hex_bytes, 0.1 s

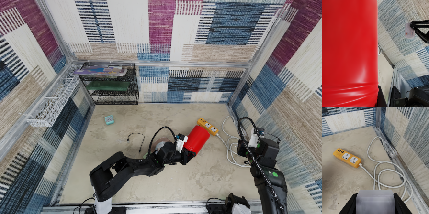R 444 636 339, 27 54 80, 95 0 -32, 49. L 194 730 321, 94 24 24, 34 -73 -59, 7. Camera 872, 2 74 67, 100 -2 0

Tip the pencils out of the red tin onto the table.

800800800800800800EAE8017FC85384283F7FDFFF
